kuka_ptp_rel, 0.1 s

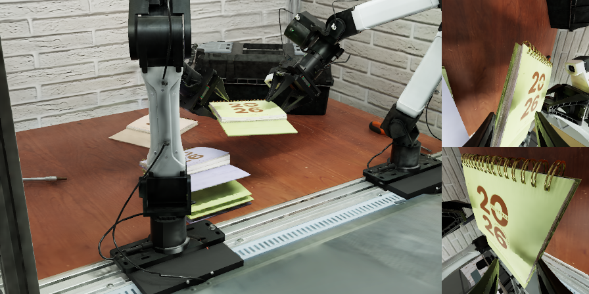R joints 28 68 46 -37 -40 50, 194 -80 158, 3 76 -65, -18 -64 -75, 45. L joints -29 82 56 -33 39 -45, 246 47 162, 5 -75 -66, 6 -65 75, 46. Camera -753 683 563, 77 -50 -39, -54 -84 1

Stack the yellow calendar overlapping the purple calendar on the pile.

R: PTP_REL {A1 3.54, A2 3.02, A3 2.08, A4 1.98, A5 1.29, A6 1.85}
L: PTP_REL {A1 4.31, A2 -2.53, A3 -1.51, A4 -4.18, A5 1.47, A6 3.82}
L: GRIP(45.3)
